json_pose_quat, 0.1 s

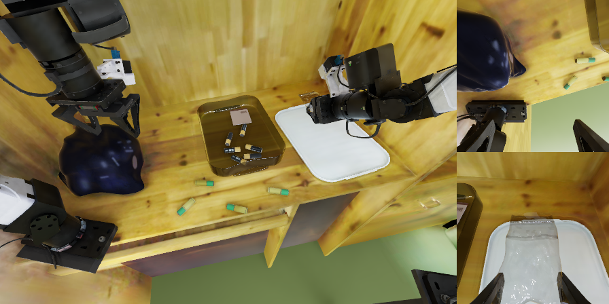R 407 -157 93, 74 30 -60, 39 -92 2, 57. L 158 278 202, 0 -1 -100, 0 -100 1, 85. Camera -77 -5 439, 64 17 -75, 17 -98 -7
{"right": {"position": [0.407, -0.157, 0.093], "rotation": [0.079, -0.877, -0.180, -0.439], "gripper": 0.057}, "left": {"position": [0.158, 0.278, 0.202], "rotation": [0.003, 1.000, 0.000, 0.002], "gripper": 0.085}}

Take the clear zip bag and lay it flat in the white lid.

{"right": {"position": [0.425, -0.184, 0.082], "rotation": [0.086, -0.872, -0.175, -0.448], "gripper": 0.044}, "left": {"position": [0.158, 0.279, 0.202], "rotation": [0.002, 1.000, -0.001, 0.001]}}
